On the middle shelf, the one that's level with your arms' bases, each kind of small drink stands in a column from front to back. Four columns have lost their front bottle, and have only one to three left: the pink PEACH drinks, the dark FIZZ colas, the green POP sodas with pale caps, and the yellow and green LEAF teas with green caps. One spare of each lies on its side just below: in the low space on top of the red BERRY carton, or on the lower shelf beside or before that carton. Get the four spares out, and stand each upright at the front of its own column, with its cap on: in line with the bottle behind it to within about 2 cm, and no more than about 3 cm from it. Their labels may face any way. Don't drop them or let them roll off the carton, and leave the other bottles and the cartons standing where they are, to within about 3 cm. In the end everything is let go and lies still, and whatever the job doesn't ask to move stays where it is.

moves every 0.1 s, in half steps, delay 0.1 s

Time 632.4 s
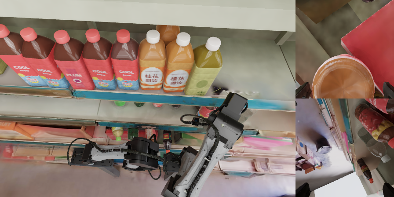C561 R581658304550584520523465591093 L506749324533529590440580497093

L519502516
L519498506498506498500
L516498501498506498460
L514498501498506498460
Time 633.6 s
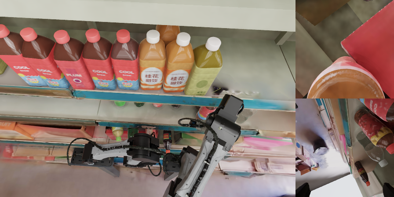C561 R578662305548585524515466593093 L507749328534531589437578497062

R412588523484434521500 L518462452506514500490
R405580522486430523500 L521468438506520501490
R403564518488430521500 L522470430506522501490
R403554516488430521500 L520474424506524503490
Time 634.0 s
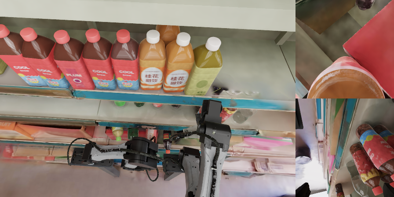C561 R564674310529590532480473594093 L508749320541534584432573504062

R399542512488432521500 L518476422504524506490
R396538507488434519500 L513478421504524506490
R389538495481434518500 L505480417504522506490
R389542487473436514500 L497482414505522508490
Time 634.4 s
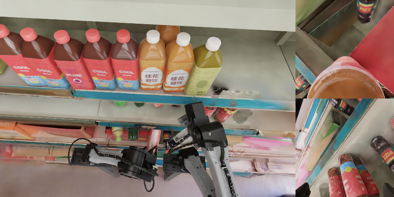C561 R549679313509592537448473581093 L510749309551536578428567516062

R396544477464446507500 L493470416504514500490
R401546468460452503500 L492456422503506494490
R402550456453456496500 L492434447506492481490
R405552446449460492500 L489422465510484475490
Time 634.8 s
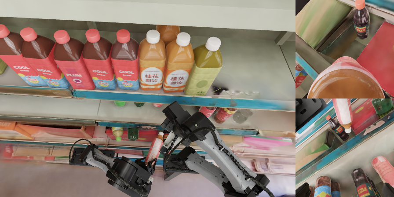C561 R529684311493597522419481556093 L508751292559546566425560526062

R406554436442460481500 L483416485514478471490
R410552429438460475500 L478410498518476470490
R418548431437464471500 L478398506521476466490
R428544434439468469500 L483388507525478464490
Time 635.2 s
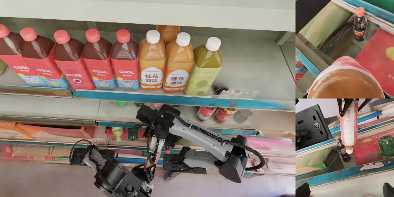C561 R513694304504600493407507535093 L506748285556549567425564516062

R451534444450476472500 L491378507529480459490
R470524454458482477500 L495372508535484459490
R493510464473490484500 L497364510539488459490
R506500471481494490500 L501356510543494460490
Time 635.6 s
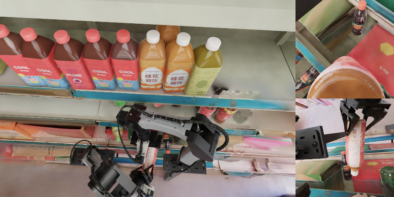C561 R502702298520594473405525520093 L503742282550546574429570505062

R512494477485496491500 L503352510545498462490
R514494479487498491500 L509350507547504466490
R516494481487500491500 L511352507550508470490
R518494480489500489500 L512354505552512476490
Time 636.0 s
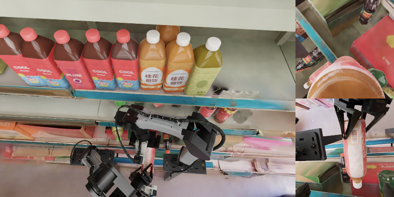C561 R501702297520594471405525517093 L502733282546537581437578499062

R519496482489500491500 L518366501550516478490
R515496487493500493500 L524374494546520478490
R509498491496500494500 L531390487538524479490
R506500496 L535404483535528481490
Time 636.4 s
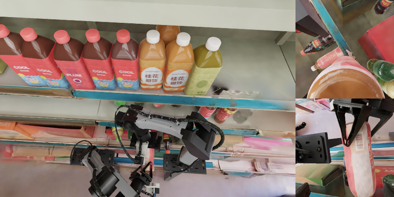C561 R503702295523592467406529516093 L502722283543522588450587503062

L531418481531528491490
L527428484530528500490
L525436484529528506490
L523440484527526510490
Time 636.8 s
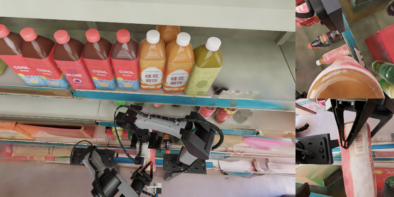C561 R504702295524591466406531516093 L504719283545515588459591505062

L523442484527526512490
L521444484527524512490
L519444486527524512490
L517450491525520512490
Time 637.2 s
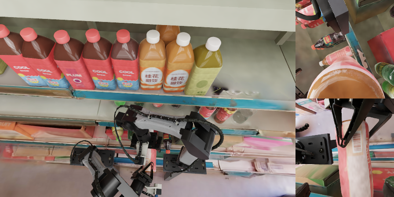C561 R504702295524591466406531516093 L504717282549513586460591509062

L513458493521514510490
L510466497517510509490
L504474500511504509490
L500484500507502507490
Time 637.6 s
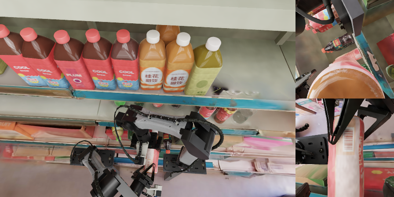C561 R504702295524591466406531516093 L506713281555507583459589519062

L498490502502498506490
L496498502502498506490
L496502504
L496504502
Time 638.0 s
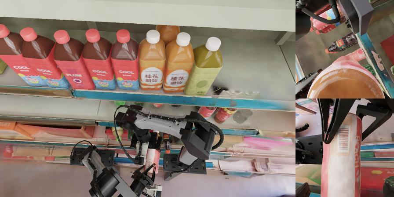C561 R504702295524591466406531516093 L507711280556507583458588521062

L496504502
L496504502
L496504502
R509518507504502504500 L496504502
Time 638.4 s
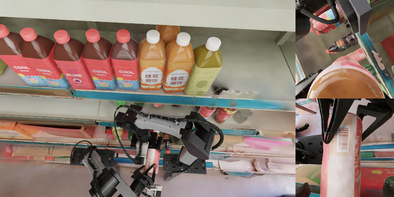C561 R504702295524591466406531516093 L507711280556507583456587522062

R515536515506504505500 L496504502
R527552516504506506500 L496504502
R530554520504506506500 L496504502
R522542518504502506500 L498502502
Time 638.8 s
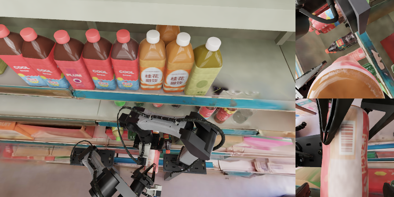C561 R507707295524591466407532518093 L507711280555507583456587522062

R513532513504500504500
R505518512504498506500
R503510508
R503504508502498504460
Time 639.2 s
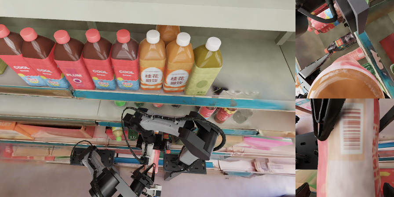C561 R509712296523591466407531520093 L506711281555507583456587521062

R504502506502498502460
R506502503502498502460
R508500503502498500460
R508500503502498500460
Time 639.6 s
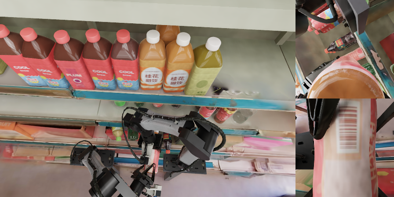C561 R509712296522592466407530520063 L506711281555507583456587521062

R508500503502498500460
R506500503
R506500501
R506500501
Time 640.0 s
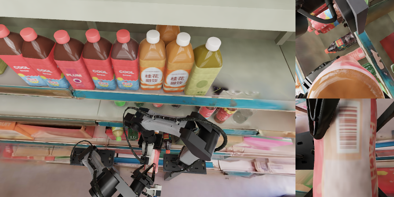C561 R509712297521592467406529521062 L507711281555507583455587522062

R504500502
R504500502
R504500502
R504500502
R504500502
R504500502 L498500500500498496531
R504500502 L500500500500498496531
L500502498500500498525
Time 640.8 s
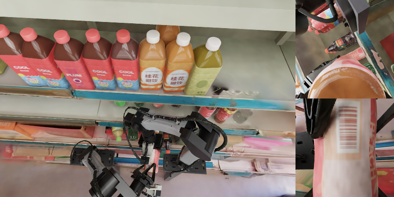C561 R510713297522592468406529519062 L506710281555507583456587522078

R493492493494504500490 L502510498
R491492487492506503490 L502514498
R491492487492506503490 L500514498
R491492487492506501490 L501518488498504498500
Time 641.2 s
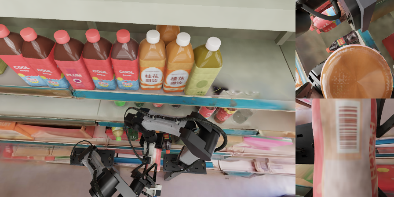C561 R511713299524593470406530518062 L506710281555506583457587523091

R491492489494506500490 L500520476498508500500
R493492493496506500490 L495518462500514502500
R498496494 L490518455500518502500
R502498496 L478516450500518504500
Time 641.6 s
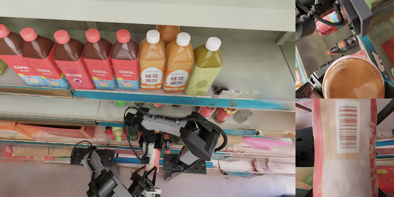C561 R509712298521592468406529520062 L506710276560507580460589523091

L469516446500518506500
R513482531523496490490 L470514482500502506500
R523464564549494482490 L473514518499488506500
R523450602576490478490 L483512536500482506500
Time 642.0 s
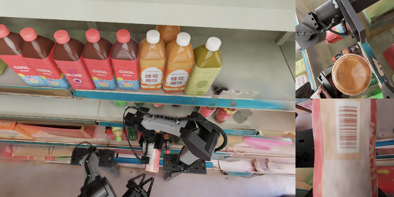C561 R510711298523592470407530521062 L503711267569508572462589527091

R522444625595488478490 L487510533500484504500
R524436639602488475490 L490508521500490502500
R524428647608490473490 L489508515500492502500
R518416649612490473490 L491506515500494502500
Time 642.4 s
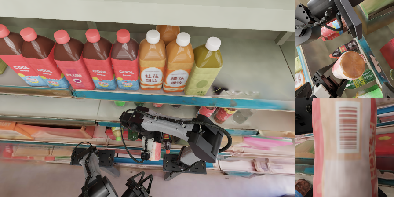C561 R512704312533594505409530528062 L502712270565509575460589524091

R514406649616490474490 L491506515502494504500
R506406646619492480490 L493506513502496504500
R498408645621496486490 L497504508
R497432631614502495490 L498504504
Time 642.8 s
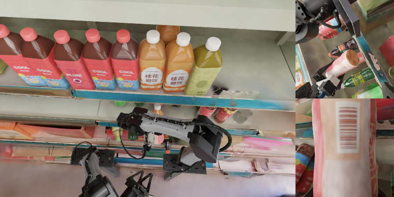C561 R514695327543579544412527539062 L501712271564509577459588524091

R500456616606508501490
R509478590586510501490
R514484571570510502490
R505474558558504503490
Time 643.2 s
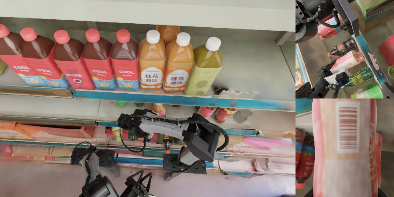C561 R516694338547561563414514550062 L501712271563509577459588523091

R498466548550500502490
R492460543544496500490
R493460539542496497490
R495460539540496495490
